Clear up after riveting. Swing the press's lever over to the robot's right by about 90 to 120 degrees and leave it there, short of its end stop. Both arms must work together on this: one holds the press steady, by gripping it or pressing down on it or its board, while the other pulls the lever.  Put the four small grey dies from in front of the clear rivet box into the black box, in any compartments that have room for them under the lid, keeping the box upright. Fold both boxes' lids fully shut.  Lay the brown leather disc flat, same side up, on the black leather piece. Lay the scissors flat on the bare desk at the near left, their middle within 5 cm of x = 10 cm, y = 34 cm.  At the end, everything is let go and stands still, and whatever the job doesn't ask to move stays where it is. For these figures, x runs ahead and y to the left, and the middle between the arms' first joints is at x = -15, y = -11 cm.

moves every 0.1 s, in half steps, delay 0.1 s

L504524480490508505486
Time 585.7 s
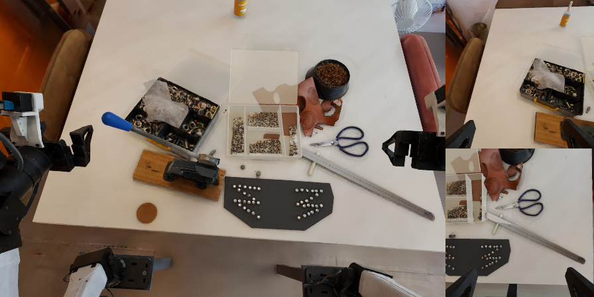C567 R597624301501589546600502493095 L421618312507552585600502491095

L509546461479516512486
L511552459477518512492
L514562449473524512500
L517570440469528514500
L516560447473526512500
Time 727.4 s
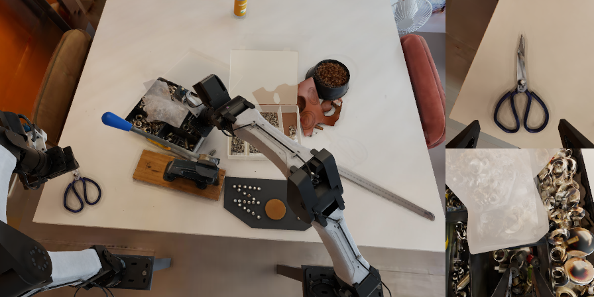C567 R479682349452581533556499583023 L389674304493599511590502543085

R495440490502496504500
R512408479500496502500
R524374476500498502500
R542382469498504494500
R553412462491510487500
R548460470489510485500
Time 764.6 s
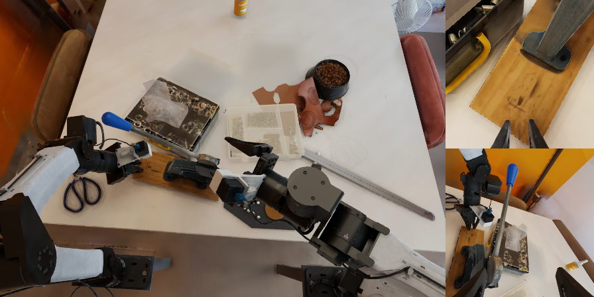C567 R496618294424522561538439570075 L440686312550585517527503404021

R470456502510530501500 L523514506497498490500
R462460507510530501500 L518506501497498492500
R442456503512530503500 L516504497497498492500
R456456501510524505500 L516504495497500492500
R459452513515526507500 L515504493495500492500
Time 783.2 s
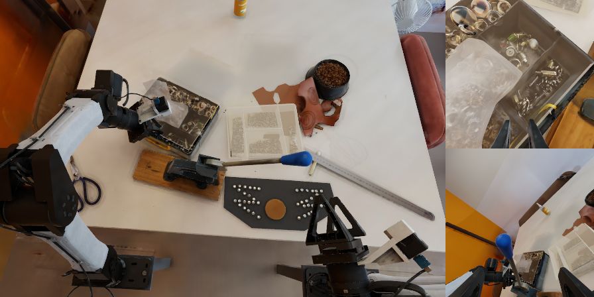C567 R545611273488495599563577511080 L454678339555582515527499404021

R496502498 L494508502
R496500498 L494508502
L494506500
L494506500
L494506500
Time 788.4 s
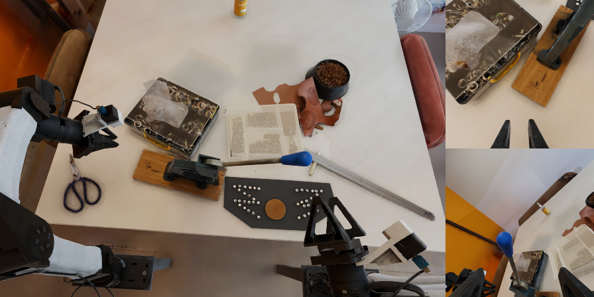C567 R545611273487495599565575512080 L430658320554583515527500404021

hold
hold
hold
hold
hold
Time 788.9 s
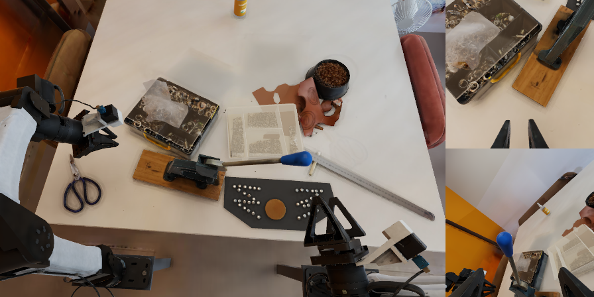C567 R545611273487495599565575512080 L430658321554583515527500404021

done
